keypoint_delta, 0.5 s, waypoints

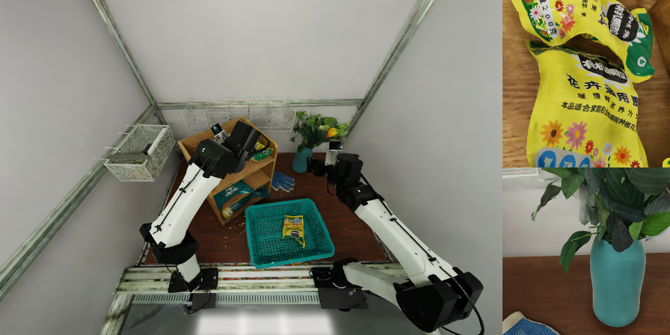R 296 479 449, -6 34 94, 100 9 4, 89. L -63 390 400, -9 60 79, 85 -37 38, 87. Camera 789, -1 76 65, 100 1 0

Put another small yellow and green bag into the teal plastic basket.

R500500500 L501530543495508499492509484
